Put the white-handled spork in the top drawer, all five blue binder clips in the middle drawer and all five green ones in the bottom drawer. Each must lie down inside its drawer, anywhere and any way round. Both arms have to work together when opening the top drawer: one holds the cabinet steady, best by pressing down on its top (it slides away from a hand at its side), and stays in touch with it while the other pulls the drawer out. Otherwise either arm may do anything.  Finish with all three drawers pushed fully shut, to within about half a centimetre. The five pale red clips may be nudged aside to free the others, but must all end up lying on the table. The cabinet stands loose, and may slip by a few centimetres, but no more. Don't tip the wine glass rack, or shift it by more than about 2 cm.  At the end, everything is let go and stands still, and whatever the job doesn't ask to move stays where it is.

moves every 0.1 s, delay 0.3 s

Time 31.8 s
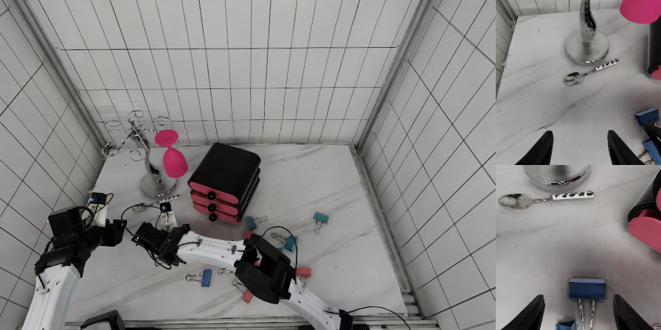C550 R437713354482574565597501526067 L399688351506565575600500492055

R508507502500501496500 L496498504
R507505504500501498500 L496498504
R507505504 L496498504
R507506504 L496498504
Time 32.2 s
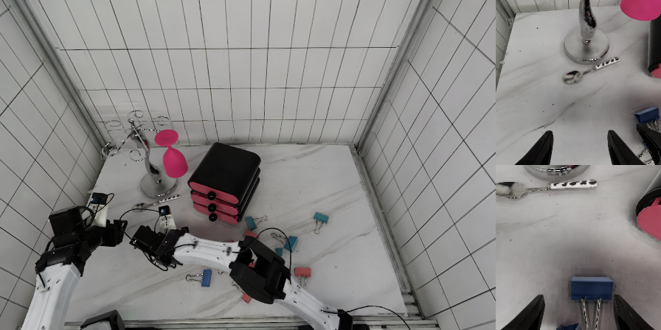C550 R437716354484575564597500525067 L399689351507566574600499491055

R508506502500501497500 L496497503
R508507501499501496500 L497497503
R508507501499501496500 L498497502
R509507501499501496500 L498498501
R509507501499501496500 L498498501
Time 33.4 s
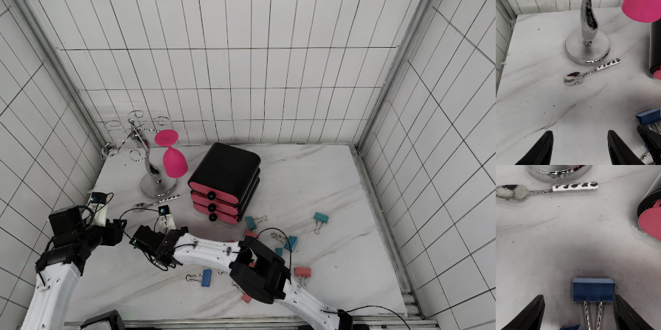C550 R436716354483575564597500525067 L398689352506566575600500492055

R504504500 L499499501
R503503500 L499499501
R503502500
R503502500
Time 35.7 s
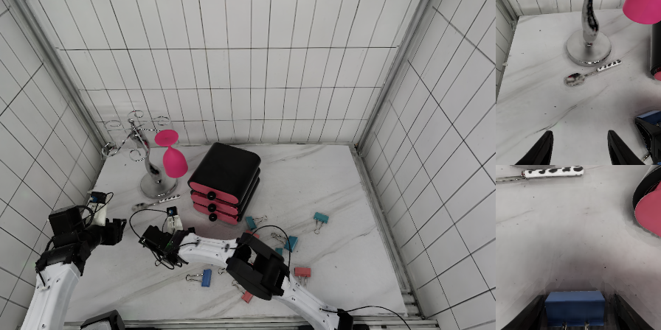C550 R440725358487575565598498521067 L398689352506565575600500492055

R500514499499500498460
R501514499498500498460
R502514499498500498460
R502514498498500498460
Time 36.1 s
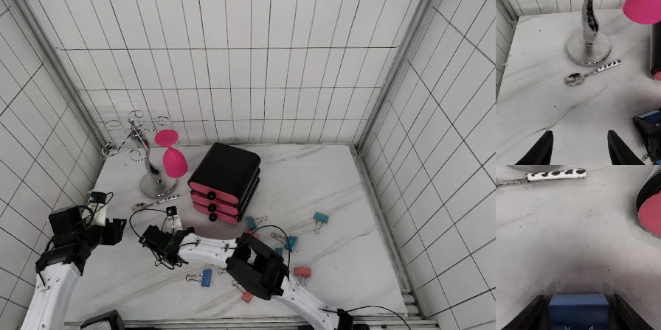C550 R440725359486574566598499522058 L398689352506565575600500492055

R502514498498500498460
R502499497498500497490
R503485496498500497490
R502473489500500497490
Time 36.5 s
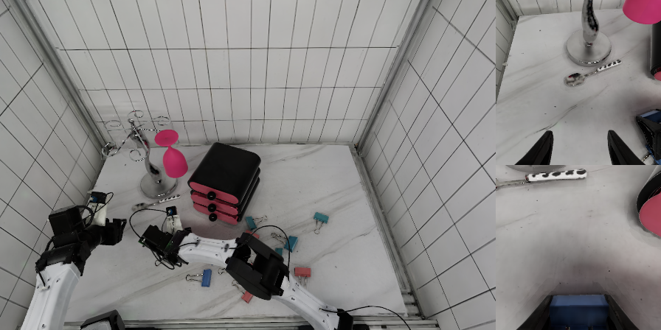C550 R439725359486574566598499522049 L398689352506565575600500492055

R500463483502501499490
R502469464502501499490
R501471445502500499490
R499477432
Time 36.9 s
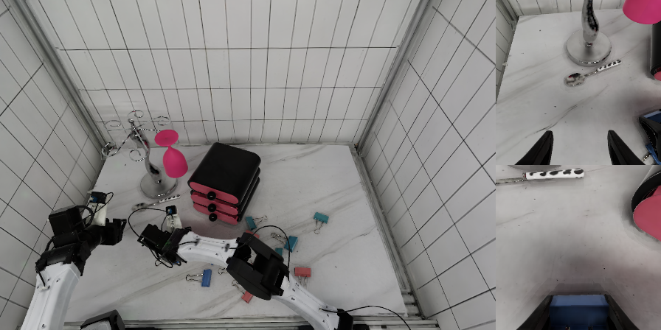C550 R441723358489576564598496522049 L398689352506565575600500492055

R498487429502500502490
R501493447503502502490
R504493465503504502490
R506492484502505502490
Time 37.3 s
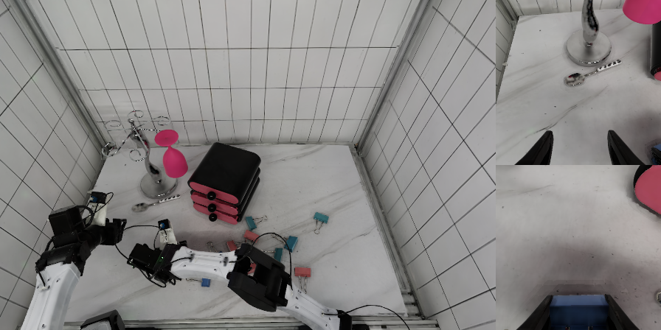C550 R439720341489576564596493526049 L398689352506565575600500492055

R508491497501505502490
R504493502500503503490
R499494503499502504490
R498494502499502503490
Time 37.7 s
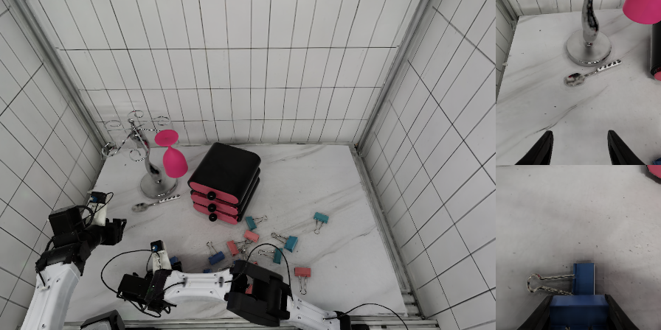C550 R438720328487575565596494527049 L398689352506565575600500492055

R499494502499502503490
R499494501499501503490
R498494500499501503490
R498494500499501503490
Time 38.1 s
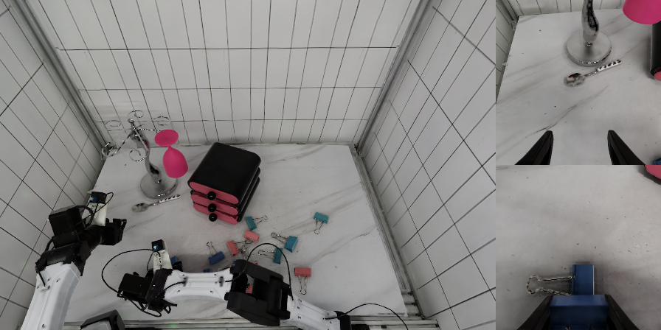C550 R438720328487575565596494526049 L398689352506565575600500492055

R499494500499501503490
R498494500499501503490
R499494500499501503490
R499494500499501503490
R499494500499501503490
R499494500499501503490
R499494500
R499494500
R500495500
R500495500
R499501500
R499507499
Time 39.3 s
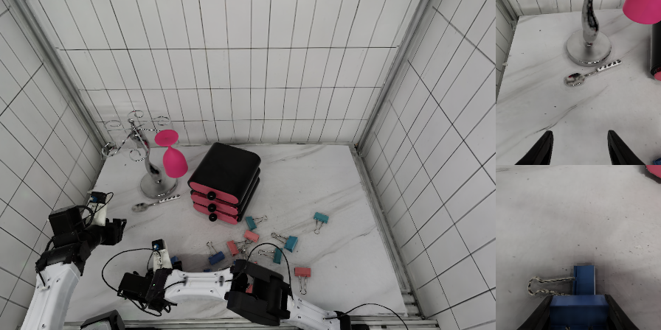C550 R438720328486575565597496525049 L398689352506565575600500492055

R500512499498501502490
R501518498
R503522497497501500490
R503525496496500499490
R505526496496500498490
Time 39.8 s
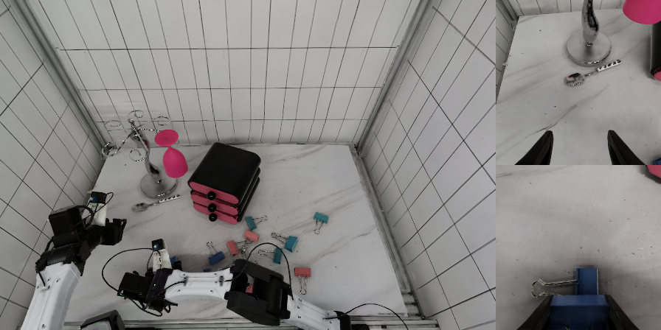C550 R437720329485574566597498525049 L398689352506565575600500492055

R505527496496500497490
R506526495496500496490
R506525495495500496490
R506525495495500496520
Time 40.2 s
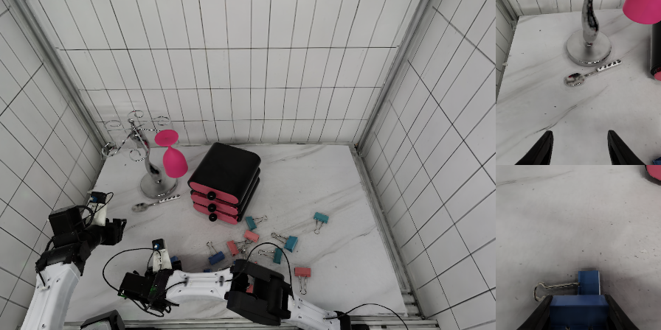C550 R436720330483572567597501524049 L398689352506565575600500492055

R506525495495500496520
R506525495495500496518
R505521496497500496500
R505518498498500496500
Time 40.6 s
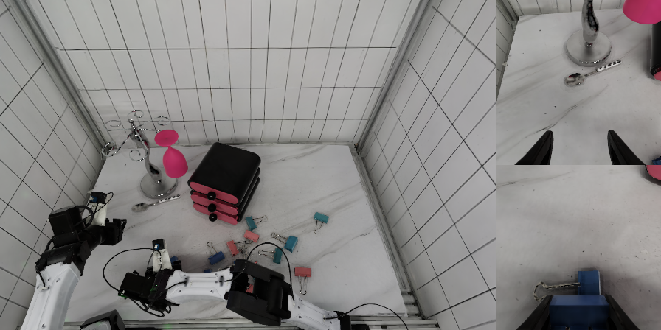C550 R436720330483572567597501524059 L398689352506565575600500492055

R505515499499500497500
R505492499499500497500
R504471499
R503460500
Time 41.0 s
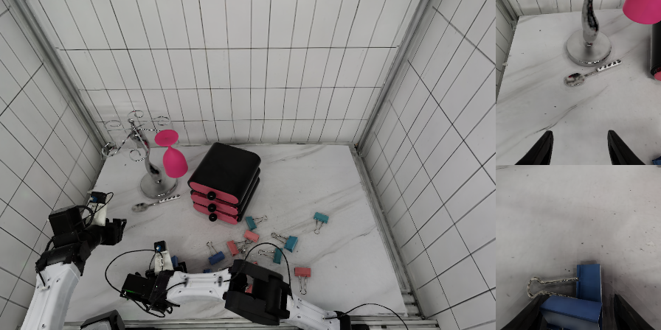C550 R437724329484575565597500525068 L398689352506565575600500492055

R501451501
R511466501497499499500
R522481501493497496500
R530486504489493498500
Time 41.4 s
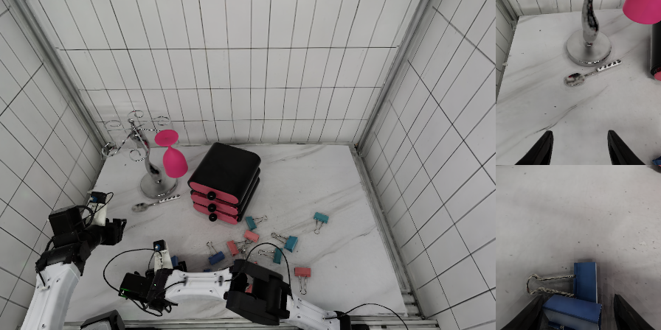C550 R437721328486576564597497525068 L398689352506565575600500492055

R534487507486489500500
R551485507480484496500
R564483505475481493500
R565487502474479491500
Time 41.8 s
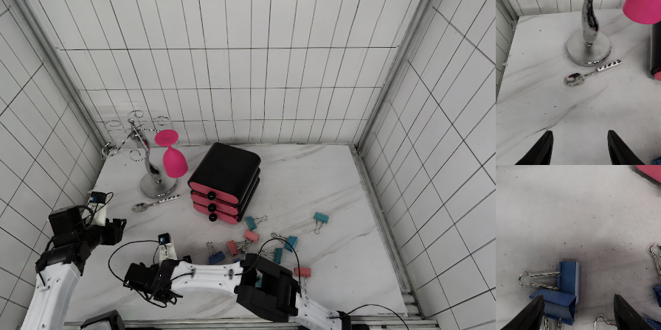C550 R445717330488581557596496526068 L398689352506565575600500492055

R561493498474478491500
R545502492479479492500
R535508488482481493500
R519508486488485496500
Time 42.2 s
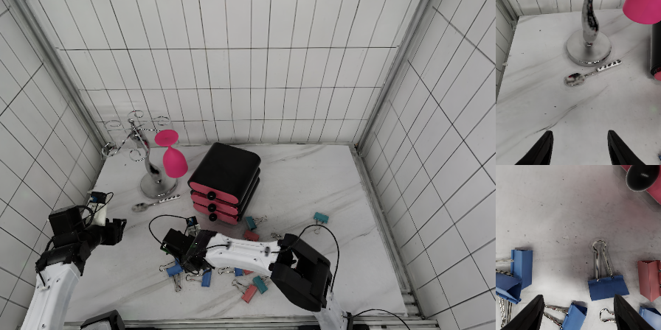C550 R466713336488593536593498536068 L398689352506565575600500492055

R508505488493489498500
R501499492497492501500
R498495495499495501500
R495494500502496502500
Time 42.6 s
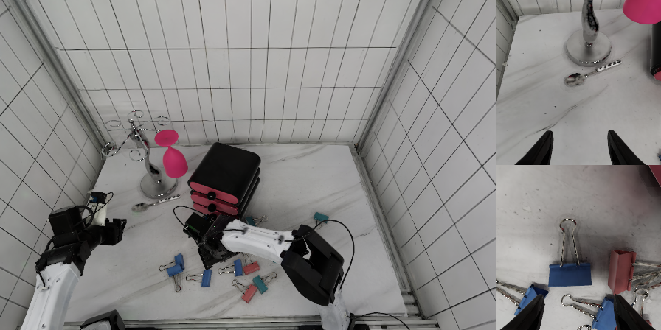C550 R477717335492598518588498547068 L398689352506565575600500492055

R491492504504497502500
R492492504504498502500
R493492504504498502500
R494492503503498501500
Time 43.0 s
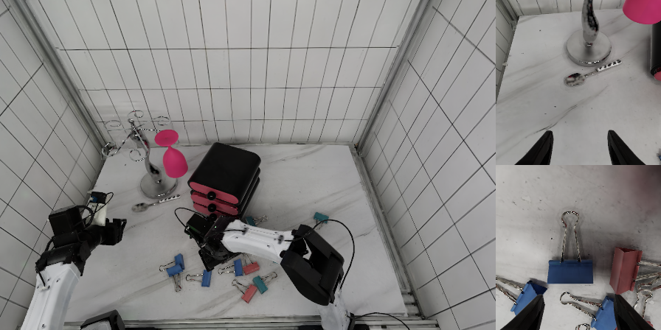C550 R477718335492598516587499550068 L398689352506565575600500492055

R494493502503498501500
R495493502503498501500
R495493502503498501500
R495493502503498501500
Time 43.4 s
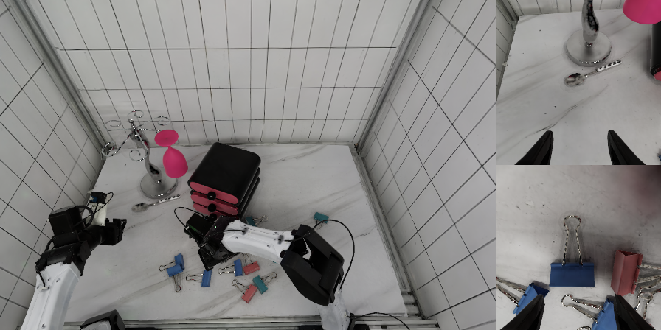C550 R476718335490598517587500550068 L398689352506565575600500492055

R495493502503498501500
R496493502503498501500
R496493501502498501500
R496493501
R496493501
R496493501
R496493501
R496493501
R497494501
R498495501
R500497500
R500497500
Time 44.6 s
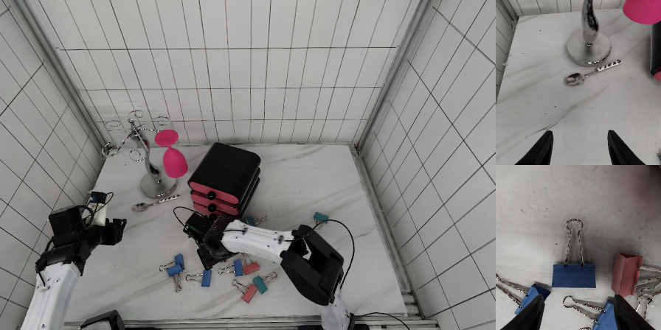C550 R476717335490598518586500551068 L398689352506565575600500492055

R500497500
R500497500
R500497500
R500497500
R500498500
R500498500
R501498499
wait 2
R500505500
R499512501501501500500
R498518501502501499500
R498525501
R499532500500502498500
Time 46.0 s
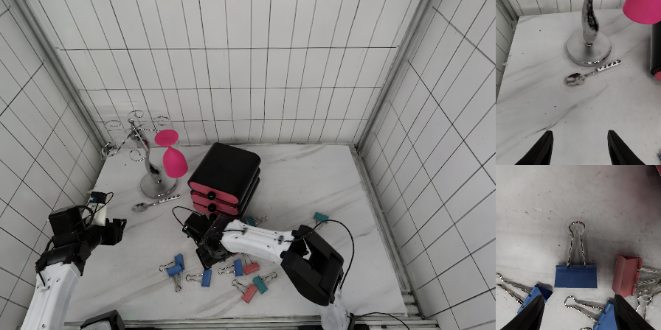C550 R475716336489597519586499551068 L398689352506565575600500492055

R501537501499503497500
R502537501498503497500
R503533500498503498500
R503526499498503498500
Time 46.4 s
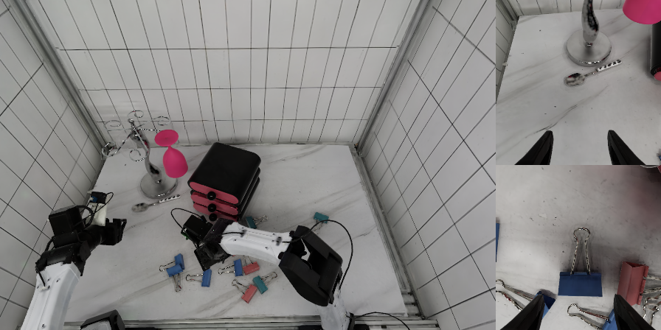C550 R473719336487597522585499552068 L398689352506565575600500492055

R503523499498502499500
R504521498497502498500
R505520498497502498500
R506519497497502497460
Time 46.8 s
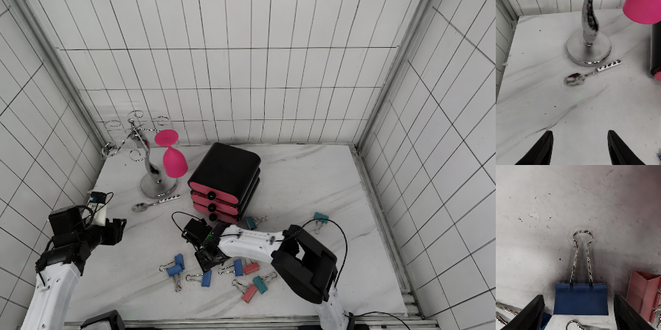C550 R473723337488597522586499552068 L398689352506565575600500492055

R506519497497502497460
R506519497497502497460
R506519497497502497460
R506519497497502497460
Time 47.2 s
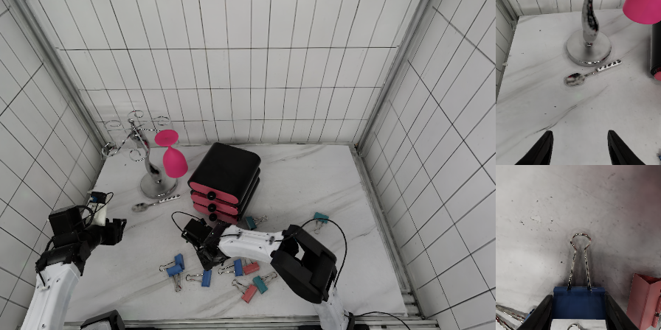C550 R472724337487596523586499552049 L398689352506565575600500492055

R506519497497502497460
R506505496496502497490
R507491496496502497490
R515477499498505497490 L506499501502501501500
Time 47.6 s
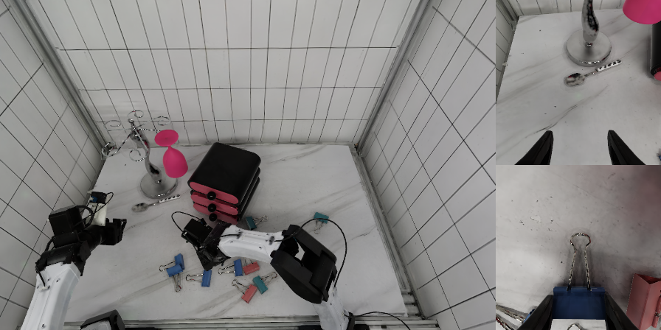C550 R472724337487596523586499552049 L398689352506565575600500492055

R522463504500509497490 L513499502504501502500
R542457502500517498490 L533501504506505502500
R559451502501524498490 L552504504507508500500
R578452503501532499490 L568509506506511498500
R590460502500537497490 L575512508506510497500
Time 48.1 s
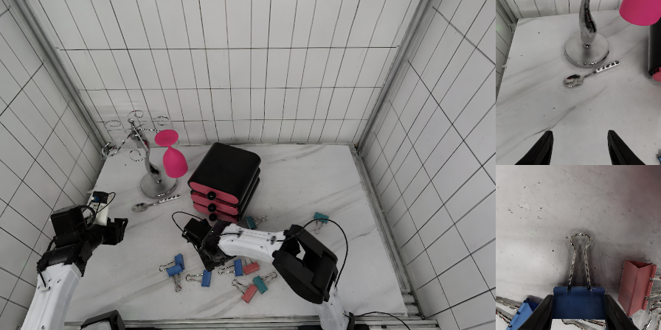C550 R476721336493598520587497549049 L401688353507564576600501490055

R593468507499538497490 L578511510508510497500
R591471512499537497490 L578509512510509496500
R588472519499535498490 L573504515511507495500
R586473522499533498490 L571500518512506494500
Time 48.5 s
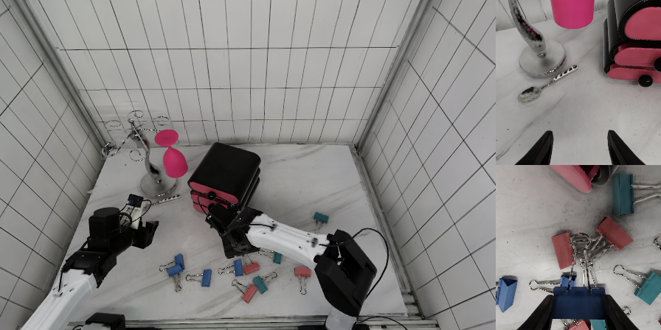C550 R498706339498597523598497520049 L426692353524561576595501469055

R575472523499528500490 L561493524513504493500
R562468524501523502490 L553484530514502491500
R541470519502514503490 L535478531514499491500
R527476511501508503490 L522477528513498492500
